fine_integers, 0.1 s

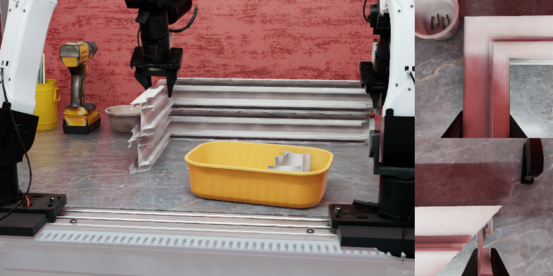R 474 -347 105, 59 0 -81, 0 -100 0, 10. L 422 123 131, 46 2 -89, 1 -100 -2, 37. Camera -870 -114 351, 96 10 -24, 10 -99 0
47368,-34705,10505,29841,21,9731,964,42153,12343,13086,-30290,-39,-7342,3676

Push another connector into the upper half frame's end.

47017,-34283,10420,30071,248,9558,0,41892,12132,12890,-30346,60,-7217,0
